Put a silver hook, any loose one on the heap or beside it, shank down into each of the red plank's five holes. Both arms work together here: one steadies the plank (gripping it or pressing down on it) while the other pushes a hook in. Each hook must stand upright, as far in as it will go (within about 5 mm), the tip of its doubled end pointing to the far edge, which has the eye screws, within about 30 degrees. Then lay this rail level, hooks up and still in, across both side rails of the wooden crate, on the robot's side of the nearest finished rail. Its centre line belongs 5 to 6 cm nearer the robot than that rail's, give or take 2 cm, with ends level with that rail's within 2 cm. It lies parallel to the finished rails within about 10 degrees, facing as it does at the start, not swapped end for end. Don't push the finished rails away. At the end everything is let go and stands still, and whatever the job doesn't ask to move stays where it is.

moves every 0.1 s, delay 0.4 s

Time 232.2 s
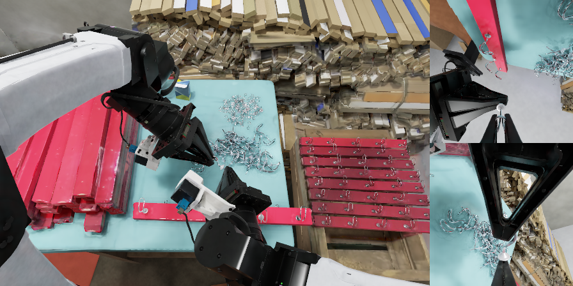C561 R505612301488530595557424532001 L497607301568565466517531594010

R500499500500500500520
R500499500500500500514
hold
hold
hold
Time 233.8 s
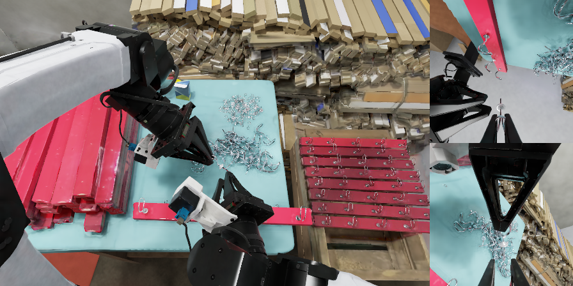C561 R503607294483536592569438537015 L496606302567566467519528594010

R507540478453512543500 L475511479534549518492
R501543478459509538500 L473512482536551518492
R498549477465506531500 L470516485537551518492
R492552480475501520500 L471522491539551518492
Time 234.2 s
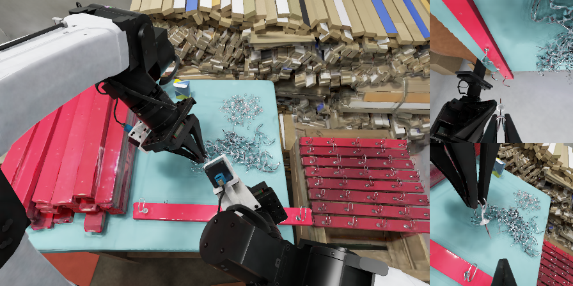C561 R508611292477560576591485539000 L492606300550579465546510588010

R489548487485499514500 L472525497540551518492
R489539495493499509500 L477526502539548516492
R490530500498499507500 L481525508538544515492
R491517503501500507500 L489524513531533511492
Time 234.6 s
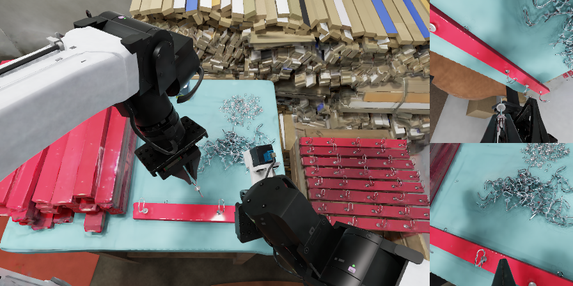C561 R511624289463575556593526526000 L486608290521595476584495555010

R493509503502500506500 L495521515525523508492
R497504502502500505500 L501516518517512504492
R500505499 L504513515512506502492
R503507498 L504508514510503501492
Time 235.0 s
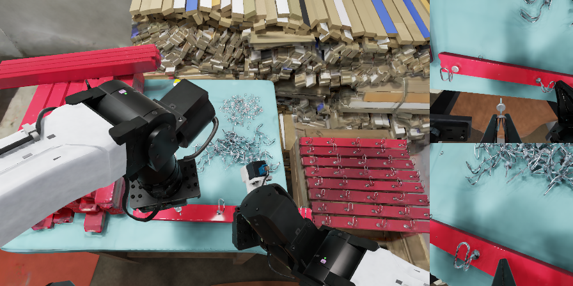C561 R509636287460577549592532525000 L479617283503600501600497509010

R504508496 L503506511508502501492
R505509496 L501504510506501501492
R505509495 L500503509505500501492
R505508496 L500503508505500501492
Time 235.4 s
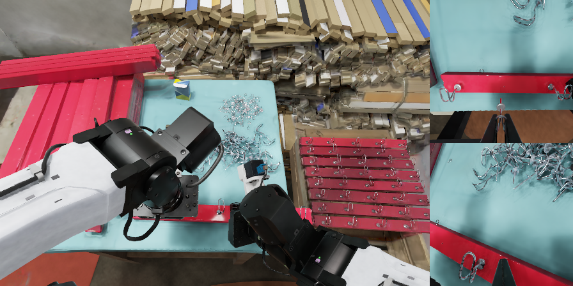C561 R506635288456573552590536526000 L479621285501599511600499498010

R503505497 L499503508505500501492
R503505497 L499502506504500501492
R503505497 L500501505
R503505497 L501500503
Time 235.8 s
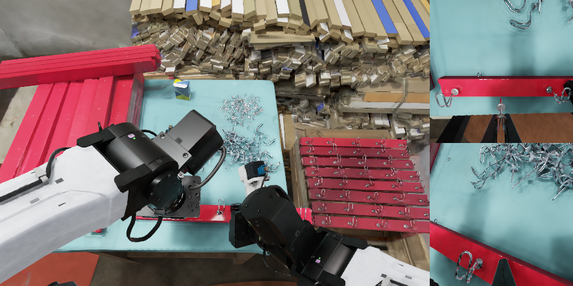C561 R507636288456574551590536526000 L480621286501599513600499498010

R503505497
R503505497498500498500
R503504497498500498500
R503504497498500498500
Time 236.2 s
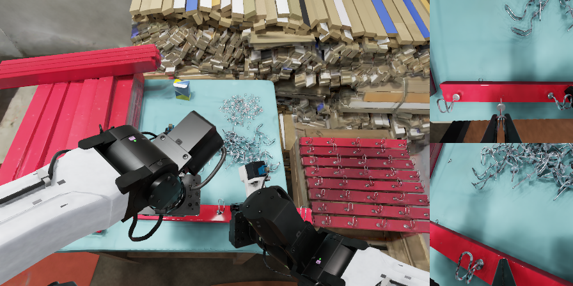C561 R507636288455573552589537526000 L480622288500599517600500498010

R503504497498500498500
R503504497
R503504497 L499501498
R503504497 L500502498
R503504497 L500503497
R502503498 L501504497
R502503498 L501505497
R502503498 L501505498
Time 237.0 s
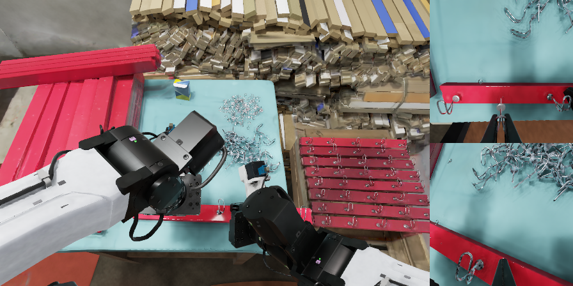C561 R507636288455573552589537526000 L480622287500599517600500497010

R502503498 L502503499
R502503498 L502502500
R502503498 L502500501
R502503498
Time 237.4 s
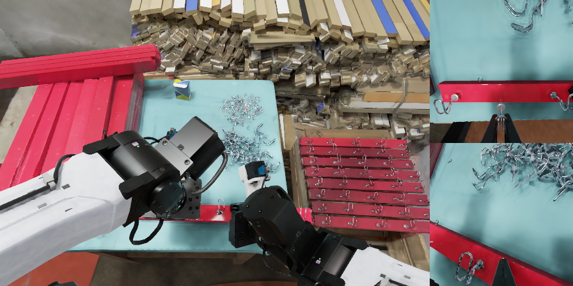C561 R507636288455573552589537526000 L479624286499599516600501496010

R502503498
R502503498
R502503498
R502502498
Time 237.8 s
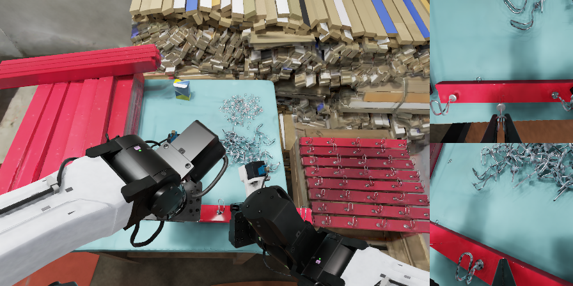C561 R507636288455573552589537526000 L480624286500599516600501496010

R502502498
R502502498
R502502498
R502502498
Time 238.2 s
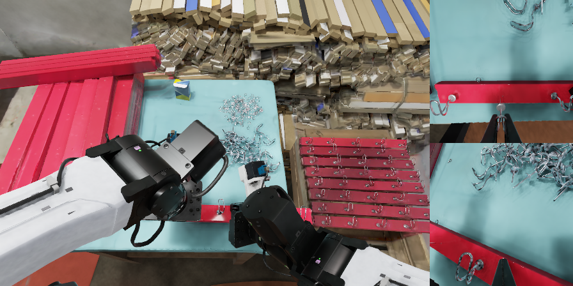C561 R507636288455573552589536526000 L480624286500599516600501497010

R502502498
R502502498
R502502498
R502502498
R502502498
R502502499 L501500500
R501502498 L501501500
R501502499
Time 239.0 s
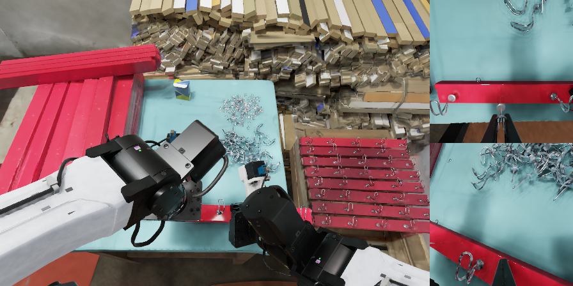C561 R507636288455573551590536526000 L480624286500599516600500497010

R501502499 L501502500
R501502499 L501502500
R501502499 L500503499
R501502499 L500503499
R501502499 L500504498
R501502499 L500504498
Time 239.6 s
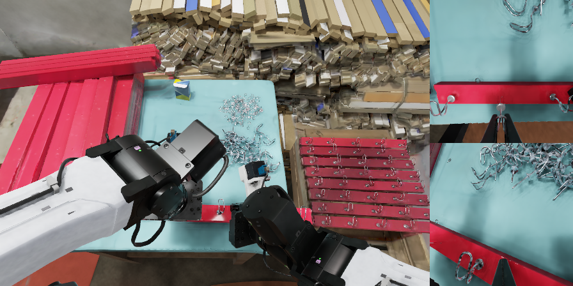C561 R507636288455573551590536526000 L480624286500599517600500497010

R501502499 L499504498
R501502499 L499504498
R501502499 L499505498
R501502499 L499505498
R501502499 L500504499
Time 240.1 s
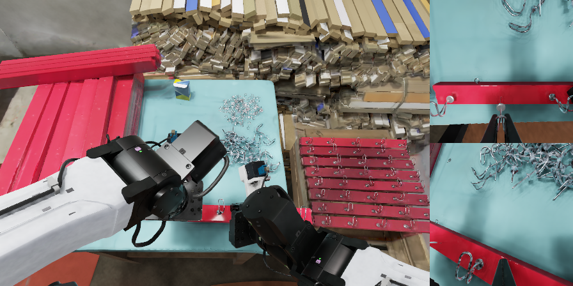C561 R507636288455573551590536526000 L480625286501599517600500497010

R501502499 L500503499
R501502499 L500503499
R501502499 L500504499
R501502499 L500504500
R501502499 L499505500
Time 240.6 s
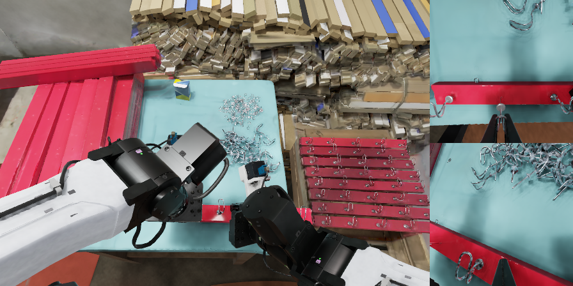C561 R507636288455573551590536526000 L480625286500599517600500497010

R501502499 L499505500
R501502499 L499504500
R501502499 L500503501
R501502499
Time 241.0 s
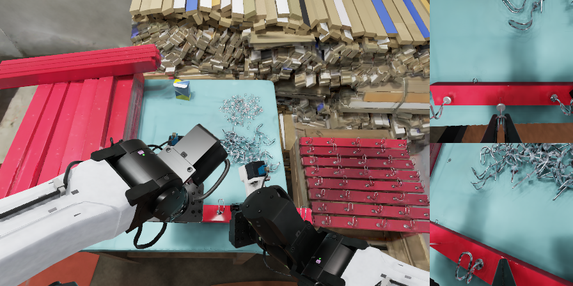C561 R507636288455573551590536526000 L481626286501599517600500497010

R501502499
R501502499
R501502499
R501502499
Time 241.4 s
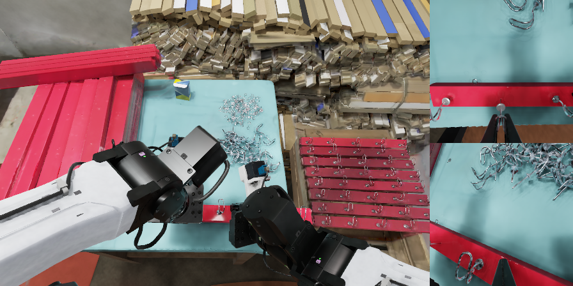C561 R507636288455573551590536526000 L481627286501599517600500497010

R501502499
R501502499
R501502499
R501502499
R501502499
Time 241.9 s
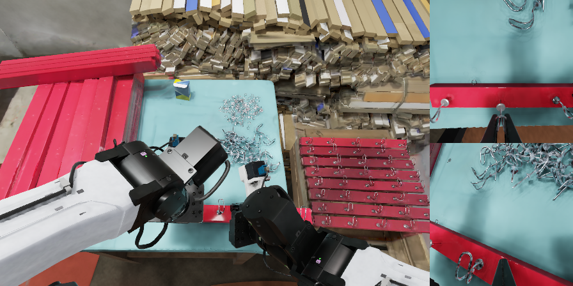C561 R507636288455573551590536526000 L481627286500599516600500497010

R501502499
R501502499
R501502499
R501502499 L500501500
R501502499 L500502500
R501502499 L500505500
R501502499 L499507499
R501502499 L500507500
R501502499 L500506500
R502500497 L500503500
R503498496
R507490492 L500500500
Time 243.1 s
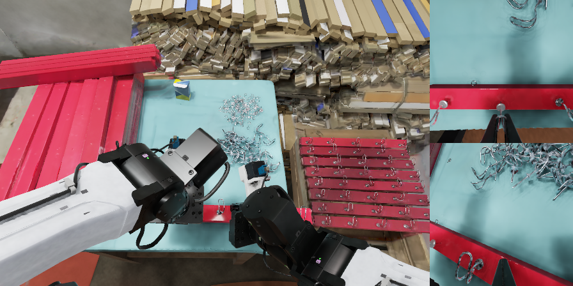C561 R507636288455573551590536526000 L481629286500599516600500497010

R508482490 L500499500
R509470489 L500497500500500500526
R505458492503500503500 L500495499500500500526
R498448501505504506500 L500486498500500500520
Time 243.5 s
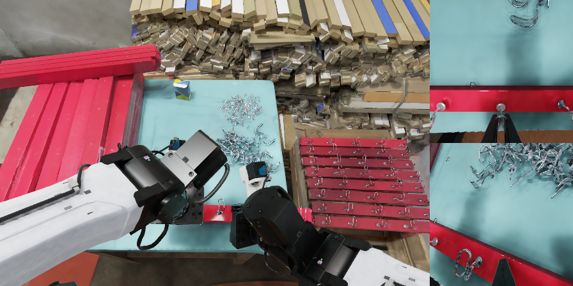C561 R509636287457575550590535525000 L481630286500599516600500497010

R491438510506508509500 L500477497
R494440518502522511517 L497465496
R499444522497535512517 L494457496
R505450525492548513530 L479459495
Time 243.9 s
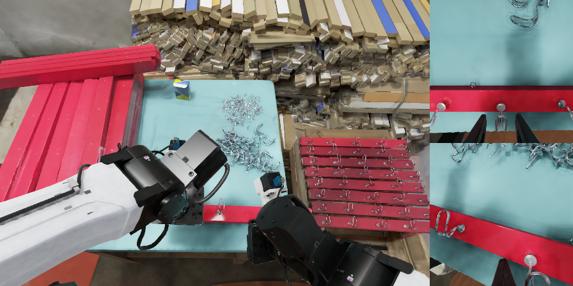C561 R517634278464583543593529521000 L480630285499599516600501497034

R509455527490557513518 L465464494
R513465527488563513527 L455471494
R515471527488566513518 L454474493497503501500
R514478527489566513518 L468480493497505500500
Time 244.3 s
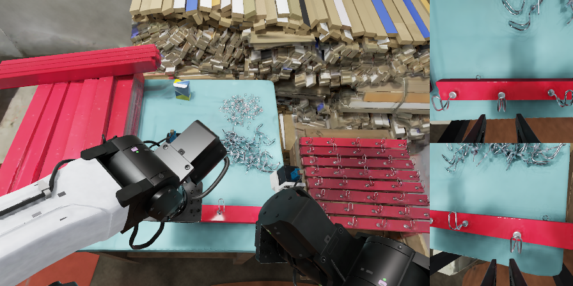C561 R522624277476589540596529493024 L480620285501598518600499497034

R511484527489565513510 L481485494498506499500
R507493527490562512505 L495490494498506499500
R505500527490559511500 L501492496499505498500
R499506529496547511500 L503492498500503497500
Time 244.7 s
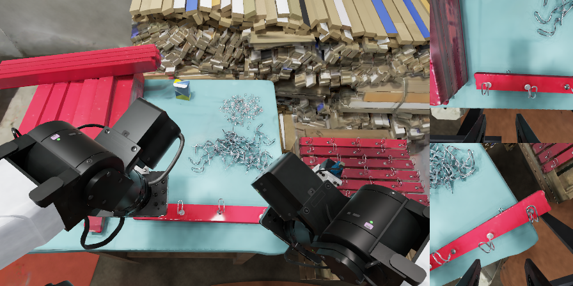C561 R532621279501597522570515430054 L464613285498598518600501503034

R495510531502536510500 L504492499500502497500
R489509533509521509500 L504491500500501496500
R486509534513511507500 L504492500500501496500
R485505535516504506500 L503493500501501497500
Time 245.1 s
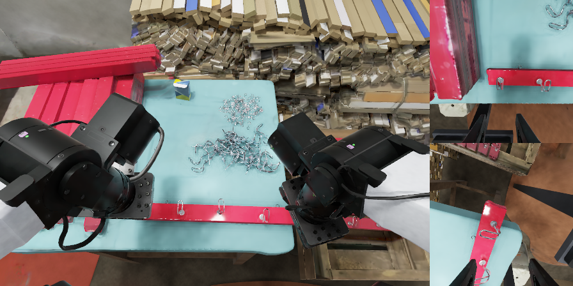C561 R540624278508599493515492401059 L462612284497599516600503498034

R486502534516502506500 L502496499
R488501532515501506500 L501498499
R488501531514501505500
R488501531514500505500
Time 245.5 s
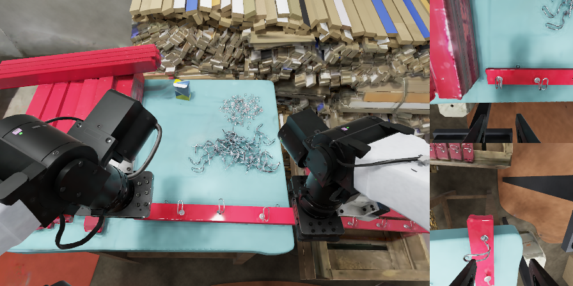C561 R540627278505599488498488401059 L462611284500599516600501497034

R488501530514500505500
R489500529513500505500
R490499526511500504500
R492499522510500504500
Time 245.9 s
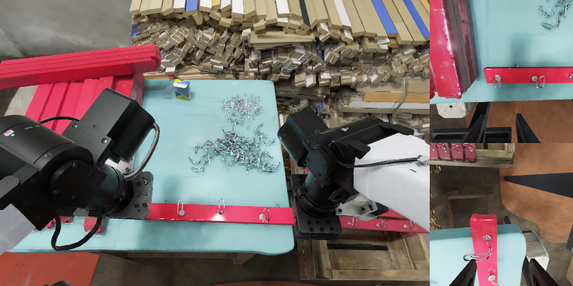C561 R540628279504599489497489401059 L463610284500599516600500497034

R493498519508500503500
R495497514507500502500
R497497509504500501500
R499497506
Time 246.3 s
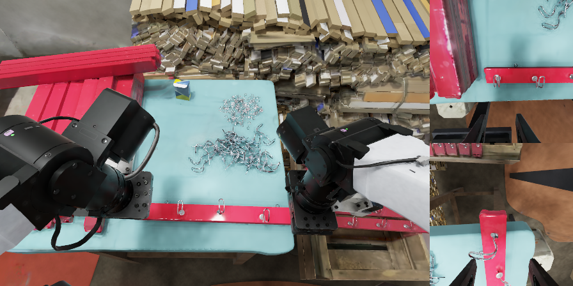C561 R538628283501600494497494400059 L463610284500599516600500497034

R500497504
R500497503
R500497502
R500497502
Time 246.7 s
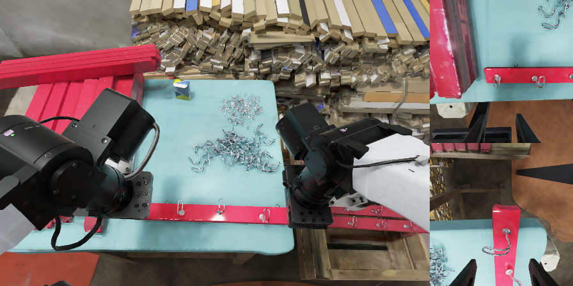C561 R537628285500600499497499400059 L463610284500599516600500497034

R500498501
hold
hold
hold
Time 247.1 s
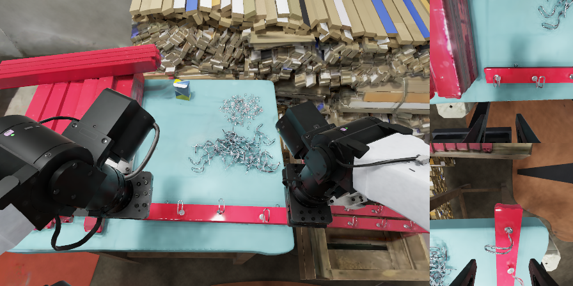C561 R537628286499600499497499400059 L463610284500599516600500497034

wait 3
R502502498
R502505497
R502511495500500500507
R503517493500500500507
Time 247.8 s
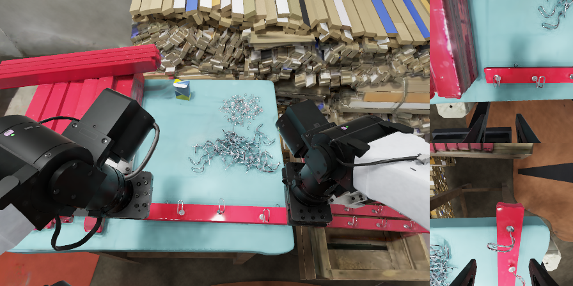C561 R537628286499600500497500400059 L463610284500599516600500497034

R503523492500501500505
R502525494
R501524498
R500524500
R500521501
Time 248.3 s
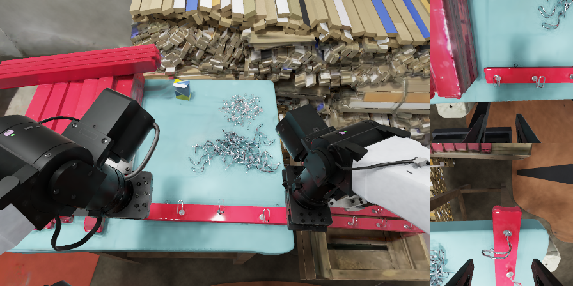C561 R538631284500600498497498400066 L463610284500599516600500497034

R500518500
R500513500501500500460
R500510498500500500460
R501509497499500500460
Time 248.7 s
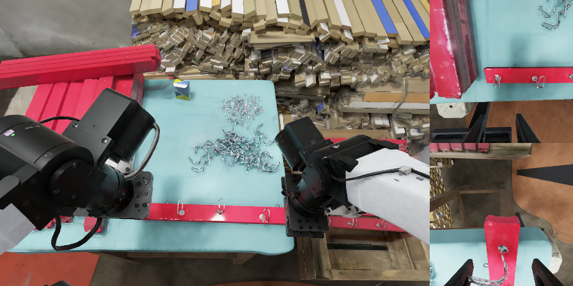C561 R538636284500600499496499400066 L463610284500599516600500497034

R502509497499500499466
R501508497499500499466
R501508497499500500466
R502508497
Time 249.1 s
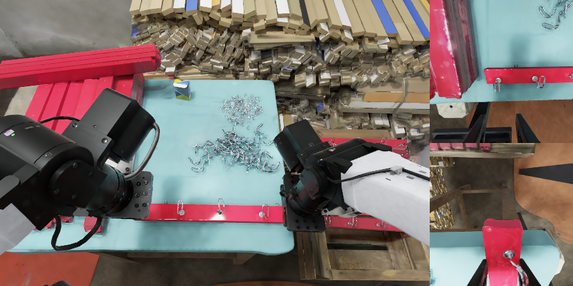C561 R538638285499600501496501400035 L463610284500599516600500497034

R502508496
R502506495
R502504495
R502497495
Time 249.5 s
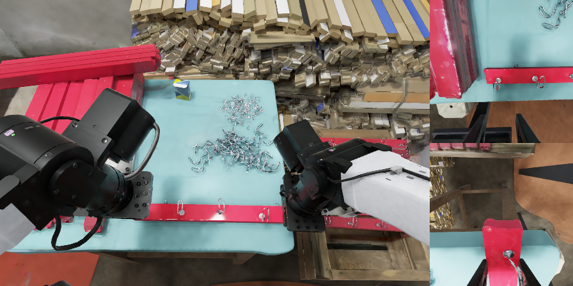C561 R538638285499600501496501400035 L463610284500599516600500497034

R501490496
R501483497
R501477497
R500478499
R498482500
R497487500
R496490501
R495490503502500503490
R494490504502500503490
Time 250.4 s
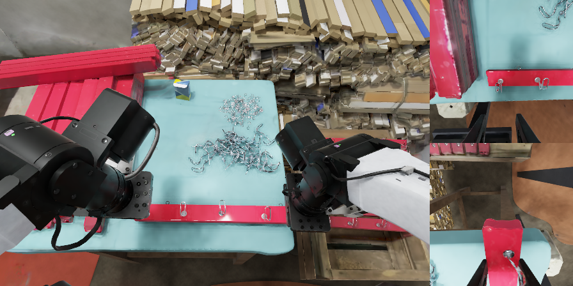C561 R539634284502600499496499400035 L463610284500599516600500497034

R494490504502500503490
R495492504502500503490
R496495502
R497498500
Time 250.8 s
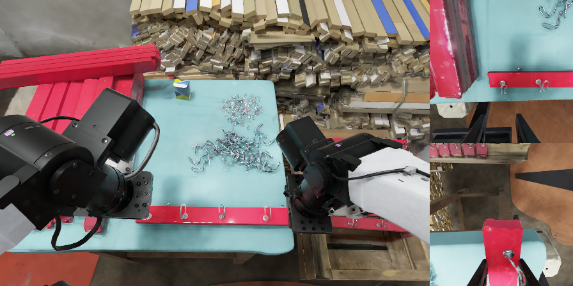C561 R539633283502600498496498400035 L463610284500599516600500497034

R498499499
hold
hold
hold
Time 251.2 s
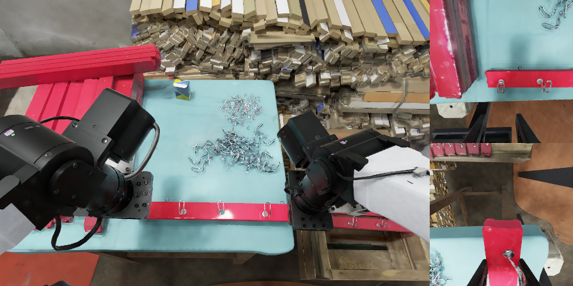C561 R539631284501600500496501400035 L463610284500599516600500497034

hold
hold
hold
R506500499
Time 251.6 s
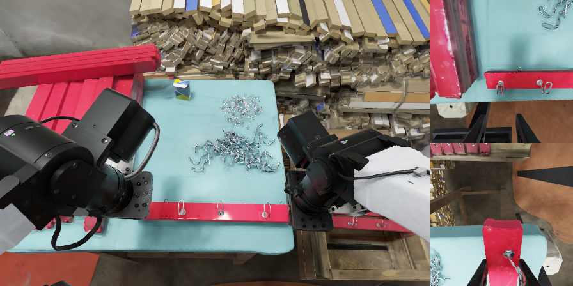C561 R539631284501600500496500400035 L463610284500599516600500497034

R513499497500499500490
R529498493500498500490
R542499486499495499490
R552502479497493498490
R555503474495490498490
R556504473494488498490
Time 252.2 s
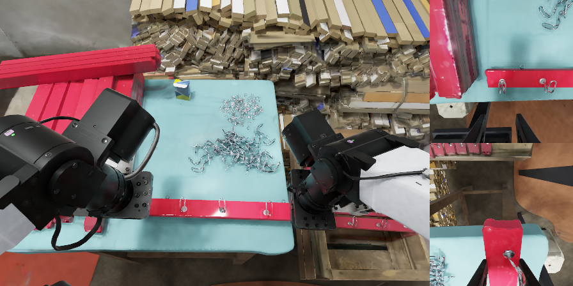C561 R541629285499600503494503400035 L463610284500599516600500497034

R556504474495486499490
R558506476495486500490
R561508480495485500490
R566509486495485501490
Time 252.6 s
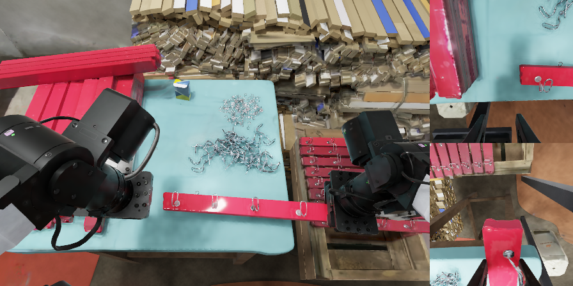C561 R560627282500600505490505401035 L463610284500599516600500497034

R571509494497485501490
R577508501500486499490
R578508502500487499490
R578509501500488499490
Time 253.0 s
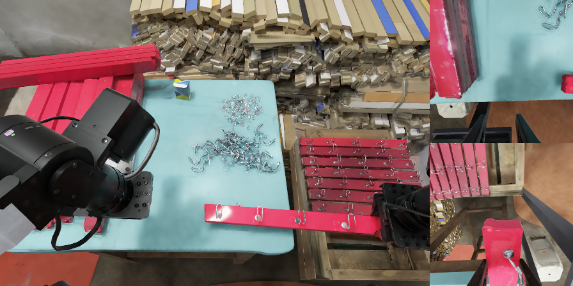C561 R581628276500600500491500400035 L463610284500599516600500497034

R577510499499489500490
R574514497499491501490
R570519496498492501490
R562531496498494502490
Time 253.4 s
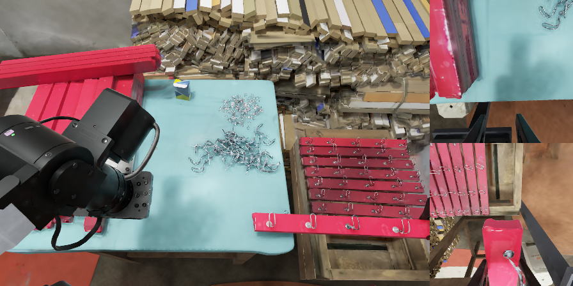C561 R608629276501600501495501400035 L463610284500599516600500497034

R555542496498496503490
R549553495497499503490
R547559495498500503490
R544562496498501502490
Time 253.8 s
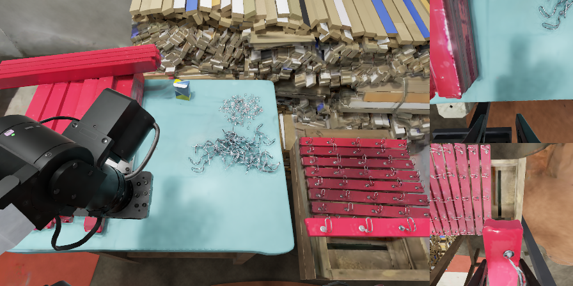C561 R634632277503600502498502400035 L463610284500599516600500497034

R542563496498501502490
R531566496499501501490
R521570496
R509574496
